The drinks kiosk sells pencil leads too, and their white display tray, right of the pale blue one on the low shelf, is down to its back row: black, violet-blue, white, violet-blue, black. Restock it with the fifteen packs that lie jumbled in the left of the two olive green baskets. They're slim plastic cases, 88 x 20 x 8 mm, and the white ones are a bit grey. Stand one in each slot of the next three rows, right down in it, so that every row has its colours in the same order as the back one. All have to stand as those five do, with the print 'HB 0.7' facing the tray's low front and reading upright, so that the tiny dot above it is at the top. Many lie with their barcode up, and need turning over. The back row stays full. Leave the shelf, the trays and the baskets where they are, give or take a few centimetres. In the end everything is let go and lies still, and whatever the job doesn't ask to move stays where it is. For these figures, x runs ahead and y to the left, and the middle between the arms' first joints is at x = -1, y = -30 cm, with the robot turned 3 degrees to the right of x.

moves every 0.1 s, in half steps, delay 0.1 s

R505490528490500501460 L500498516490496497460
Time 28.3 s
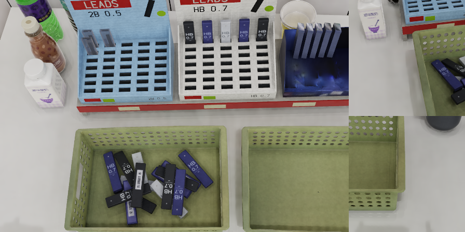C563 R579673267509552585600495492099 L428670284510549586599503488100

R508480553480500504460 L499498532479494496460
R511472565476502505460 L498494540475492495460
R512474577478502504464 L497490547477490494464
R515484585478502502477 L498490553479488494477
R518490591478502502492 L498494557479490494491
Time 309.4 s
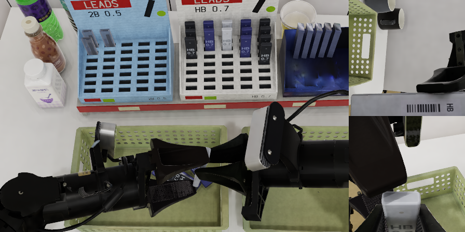C563 R496648302408535516522512597019 L495650301594523523522403507098

R504522504493506489490 L466500506498502504500
R509542507486514477490 L458506500499506508500
R515554512481522470504 L466526485494510517500
R518554518483526470500 L477538474490512523500
R521546528487532471490 L485548469489512529500
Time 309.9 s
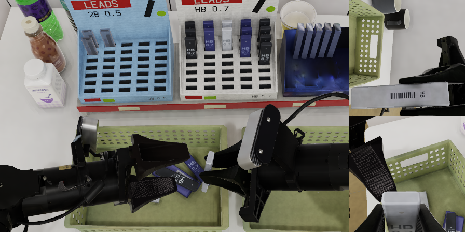C563 R498655302414547519530517594019 L489651301594527521526404507098

R524538534491536473490 L487552469489512531500
R525526542498540478490 L487554471489510531500
R525516546502542482490 L487554471491510531500
R522498552507544489490 L485552473491508533500
R518484554512546495490 L484550478493508533500
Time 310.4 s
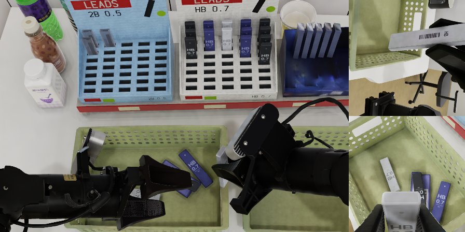C563 R503664309432564536556514582019 L486661295588547511546412509098

R508468553516542502490 L480550480495506533500
R501460552521538506504 L478550482495506533500
R493462547517534508490 L476548486498504534500
R486468542515532508493 L475546491500502534500
R482484540507532507493 L471544495502500534500
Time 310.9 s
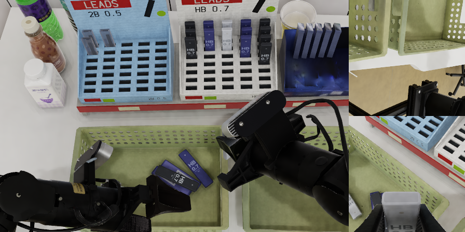C563 R505660318446561558577507564019 L482670290575565505565424508098

R482498540504532504493 L470544499504500534500
R489512543500536498490 L468538505506498534500
R497526545497540494490 L467534510508498533500
R507532546497544490490 L465530516512496533500
R513532545499546490490 L466528518514496533500
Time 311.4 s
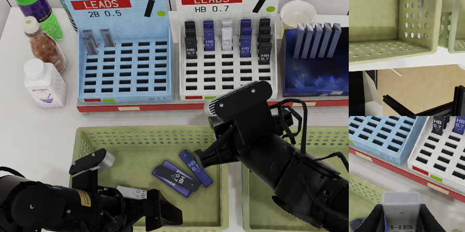C563 R503662327463561570590507542019 L476677289559581506581441503098

R517524544505546489504 L466524524515496531500
R519518544509546491500 L467520530517494528500
R517510550514544495490 L469514533519494528500
R516506555518544496490 L472510535521494526500
R513514565520536498490 L476504539522492522500
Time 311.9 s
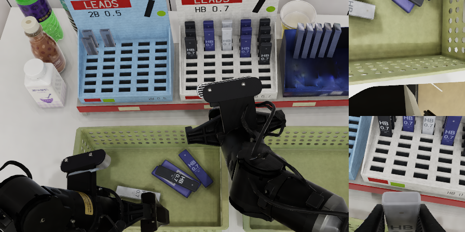C563 R506668336490560579599500512019 L469681292540590515591459498098

R510524571520528500490 L480500538522492520500
R507526564516520500504 L486498536520494514500
R509530563510512499490 L490496535519494512500
R509528561506506499493 L493494533519496510500
R506526556504502500493 L495494531519496508500
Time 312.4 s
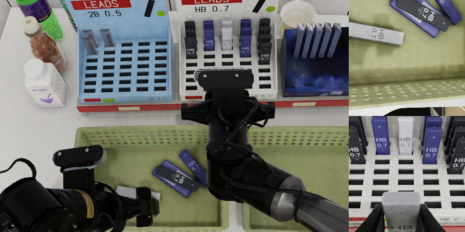C563 R507675349504553585600499496019 L465681297528592527596471496098

R501522548502498502493 L497492528517496506500
R497512532 L501494524512496503500
R497504528 L503492524512498503500
R497500526 L502492522512498503500
R497500526 L504492522512498503500
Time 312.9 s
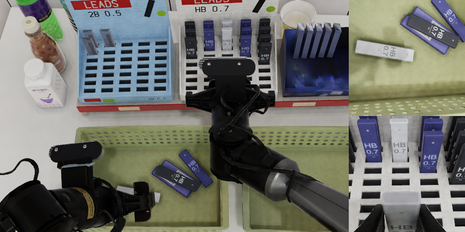C563 R509680356505553585600500495019 L463679300524591534597477496098

R499500524 L504494522512498503500
R498500522 L504494522512498501500
R498500522 L504494522512498501500
R498500522 L504494520512498501500
R498500518 L506494517510498501500
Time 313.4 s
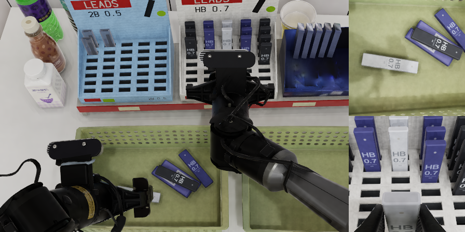C563 R509681360504553585600500495019 L462678303521589540598479495098

R497498512 L507496513506498499500
R497496506 L507498511
R496496504 L507500509
R496496504 L507500509
R496496502 L507500509
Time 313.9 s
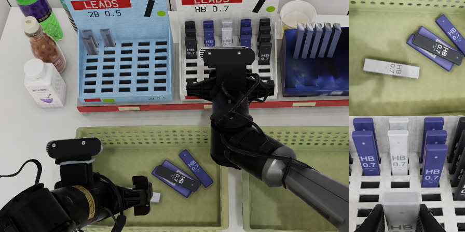C563 R509682362504552585600500495019 L462677303520589542598480495098

R498498502 L507500509
L505498506
L502498504
hold
hold
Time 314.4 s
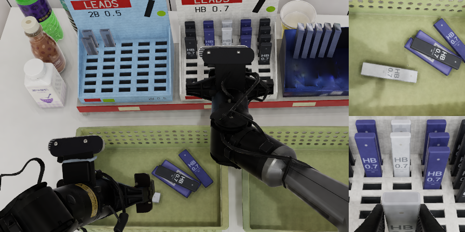C563 R508681362504552585600500495019 L463677305521588543598479495098

hold
R500500520 L500500500510542521460
R500500538 L500500500521582542460
R501502550 L500500500530614559460
R503506552 L500500500533624563466
R501504546 L500502500533626565479
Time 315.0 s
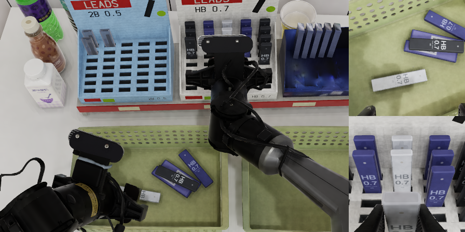C563 R509681369504552586600500496019 L463677305521588543589502454046

R500504540 L498502498531628565492
R499502532 L496502498531626567500
R499502528 L498504496531628567500
R500502522 L494526501507592550500
R500502518 L489550507484556536500
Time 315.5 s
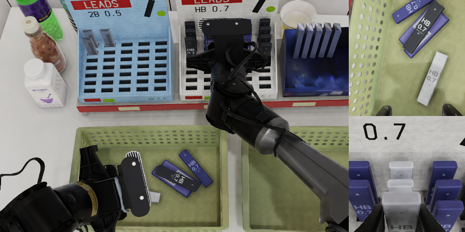C563 R509682377504552585600499495019 L463677305520588543511542410032

R499502514 L487566511466528522500
R497502510 L489572511457520515500
R499504506 L487572511454518505500
R498504502 L485568514453518497500
L490546503467514495500
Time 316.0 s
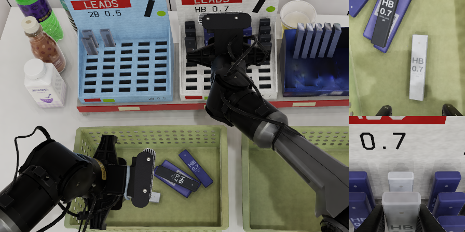C563 R509683380504552585600499496019 L460691310515597519486521403032

L492538503473512489500
R498500500 L492534505474510485500
R498500500 L491536509474510485500
L496526502478508486500
L496518500485506488500
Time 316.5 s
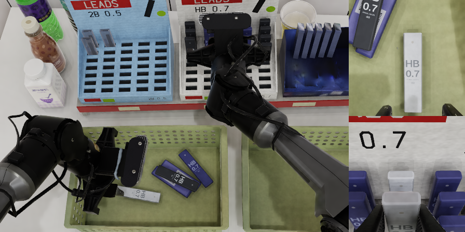C563 R509683380504552585600499496019 L458699314522598502480506402032

L496514500487504487500
R500502500 L496512500487504487500
L498512498489504487500
L500510498489504487500
L500508498489504487500
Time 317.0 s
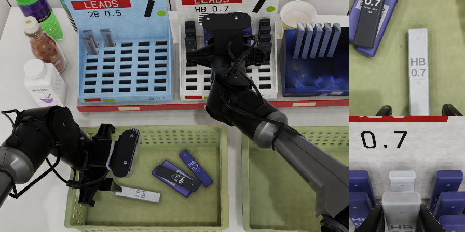C563 R509683380504552585600500496019 L457703316528596496479502402032

L500508498489502487500
L499504494491502489500
L503502490493502493500
L505498487493502495500
L505498487493502495500
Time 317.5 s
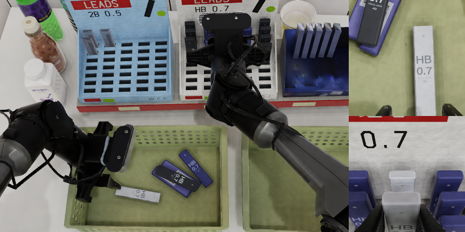C563 R509683380504552585600500496019 L456704318533594493478501402032

L505498487494502497500
L505498487494500497500
L503498488494500497500
L503498492
L502500496
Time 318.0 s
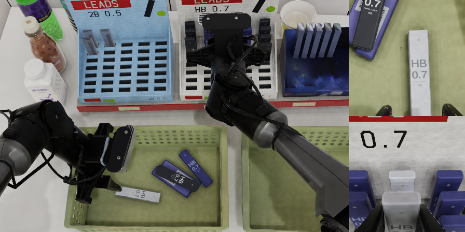C563 R509683380504552585600500496019 L456704317534594491478499402032

L500500498
hold
hold
L500524498
R500502500 L498542496
L498550496
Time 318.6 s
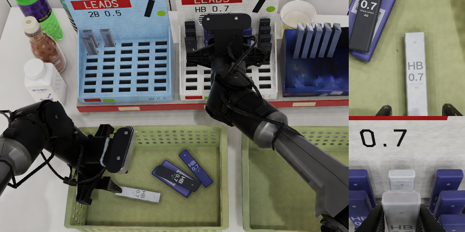C563 R509683380504552585600500496019 L457705316535593489477497403032

R500502502 L498546500
R500504502 L498540502504496500500
L498532502
R500504500 L498528502
R500504500 L498526502
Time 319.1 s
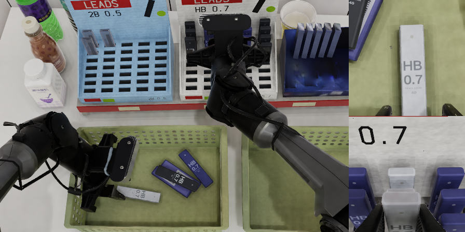C563 R509684380504553585600500496019 L457713315535593490478498402032

R500506500 L498524500
R500506500 L498522500
R500508500 L496520500
R500510502 L496518500
R500510502 L496516500
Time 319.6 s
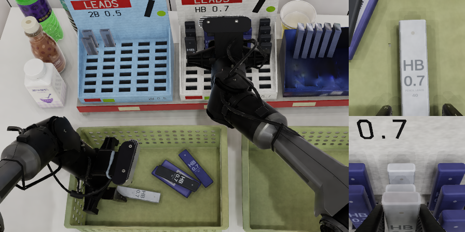C563 R509685380504552585600500496019 L457716315536593490478498402032

R500506500 L498512500
L498508500
L498506500
L498506500
L498506500
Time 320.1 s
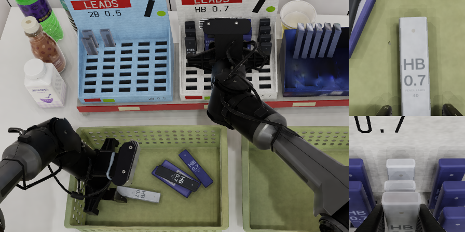C563 R509687380504553585600500496019 L456717316536593490478498402032

L498504500
hold
hold
hold
R500506500
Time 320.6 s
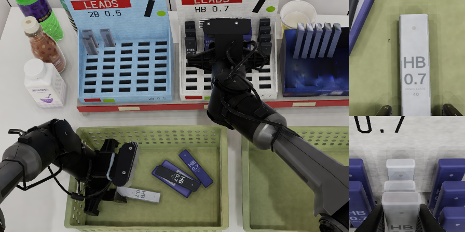C563 R509687380504552585600500496019 L456718316535593491479499402032

R498514500
R498514500
R498516500
R498518500
R498516500
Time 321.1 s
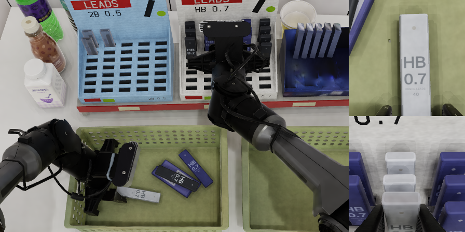C563 R509689380504552585600500496019 L456718316535593491479499402032

R498514500
R500512500
R500508500
R500506500
hold
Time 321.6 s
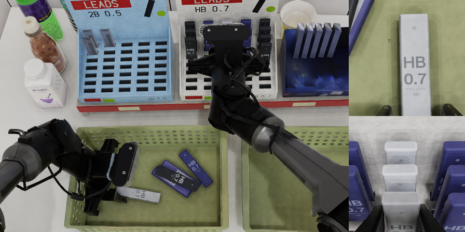C563 R509691380504552585600500496019 L456718316535593491479499402032

hold
R500502500498500498514 L500500500500500502481
R500502500498500498506 L500500500500500502481
L500500500500500500490
L498500500500500500493
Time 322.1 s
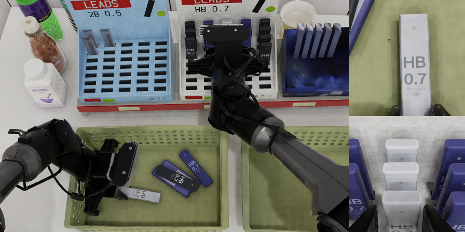C563 R509691380504553585600499496027 L456718316535593491479499402019

L498500500500500502493
L500500500500500502493
hold
R499488486
R497476470
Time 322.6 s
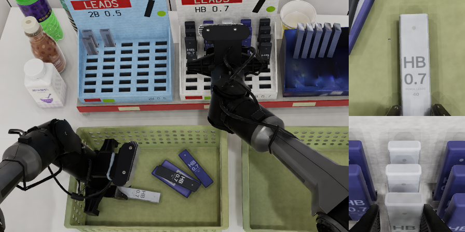C563 R508691380503553585600500496025 L456718316535593491480498402019

R499460450 L500488500
R497442432 L500476502
R493442436502502504500 L500472502
R496452440497508512500 L504446502
R502464441492514521500 L506422499
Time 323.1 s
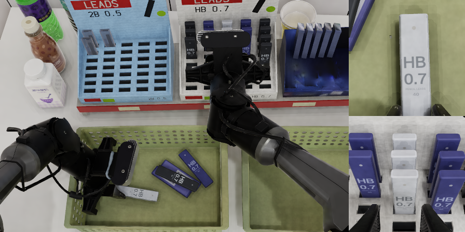C563 R508684371504553584600500496025 L455716316533594492480498402019

R505476449490514521500 L506424499
R503482451487516526500 L499440490501494510490
R499488450483516530500 L492456483502484522490
R497490448479518532500 L488466485509476529504
R492492447478518535500 L487474489513470531500
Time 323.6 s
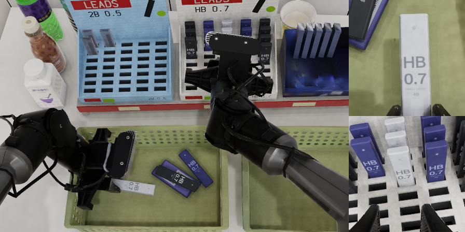C563 R508680362503561579598515485025 L455705315527596495484499401019

R488492447478518535500 L488478497519468528500
R484488447478518537500 L490482501525466526500
R480484446478516537500 L495480511532468517500
R478482444476516537500 L500476516535468512500
R474480442476514537500 L506470519539470504500
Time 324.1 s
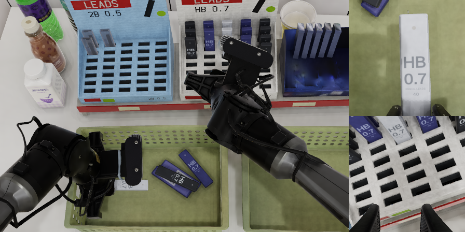C563 R506680352497574567589532469025 L452701314506599513504513401019

R472480441476514537500 L512466521542472500500
R469478439476512537500 L520460520543474491500
R467476437474512537500 L526456519543476485500
R465472435472510537500 L534452517542480477500
R463470434472510535500 L540450514541482473500
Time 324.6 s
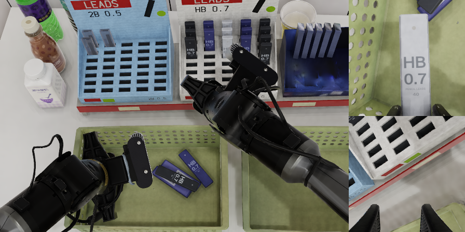C563 R501678341484583554576545453025 L455694318502591541522539411019

R460466430472508535500 L547448509539486468500
R460464428472508535500 L551446507536490464500
R463462432473506533500 L550448501530494463500
R465462439477504529500 L546454497524498463500
R470466447480502524500 L538460494519500468500
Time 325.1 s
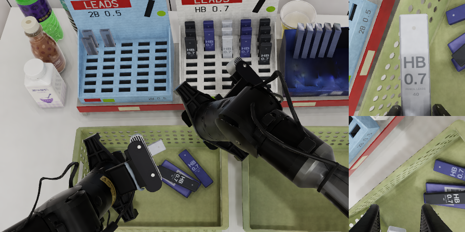C563 R493673329468586538562550440025 L464685319515576563539554425019

R480474462488502515500 L526472495512500479500
R485476469489500513500 L523476493508500481500
R487478471491500511500 L521480494506502483500
R489478473491500511500 L521480492506502483500
R489478475491500511500 L519480494506502485500
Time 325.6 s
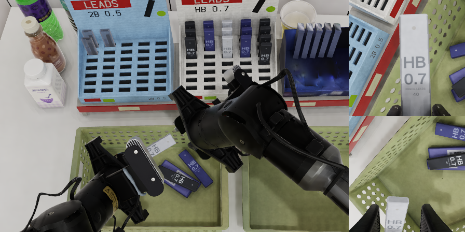C563 R490670323460586531557550435025 L469681318524569568546554430019

R490478477493500511500 L519482494506502485500
R492478477493502511500 L517482494506502485500
R492478477493502509500 L517482492506502485500
R494482479495502509500 L515484494505502487500
R496486484497500506500 L510488497503502492500
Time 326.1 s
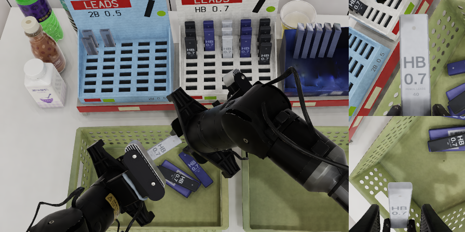C563 R488667320455585527554550432025 L472678317530564571550553431019

R497488488 L506490497
R497492490 L504492498502502496490
R499492492 L504492498502502498504
R499492492 L504494498
R499494492 L504496500
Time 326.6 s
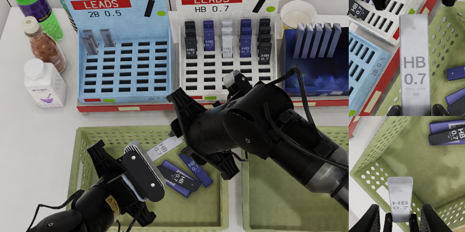C563 R488666319454585526553550431025 L472677317531563571551552432019

R499498494 L502496500500500498490
L502496500500500498504
hold
hold
hold
